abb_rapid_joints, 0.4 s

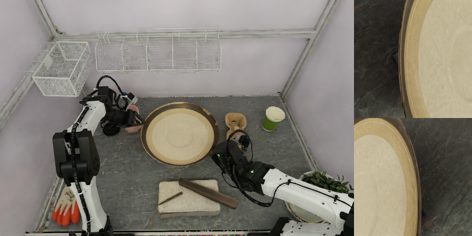R joints 45 71 42 -13 26 76, 297 -112 160, 78 17 -60, -36 -66 -66, 39. L joints 3 116 98 -57 46 14, 445 209 157, 21 -71 -68, -36 -70 62, 37. Camera -115 37 877, 63 1 -78, -1 -100 -2
T_ROB_R: MoveAbsJ [45.1,70.5,42.0,-12.9,26.3,76.3], vmax, fine, tool0;
T_ROB_R: g_MoveTo 38.9;
T_ROB_L: MoveAbsJ [3.5,116.5,98.2,-56.9,46.2,13.9], vmax, fine, tool0;
T_ROB_L: g_MoveTo 37.0;

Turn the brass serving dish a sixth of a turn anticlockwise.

T_ROB_R: MoveAbsJ [45.1,70.7,42.0,-13.7,26.7,76.4], vmax, fine, tool0;
T_ROB_R: g_MoveTo 37.8;
T_ROB_L: MoveAbsJ [4.2,119.9,100.9,-51.6,50.7,9.0], vmax, fine, tool0;
T_ROB_L: g_MoveTo 38.1;
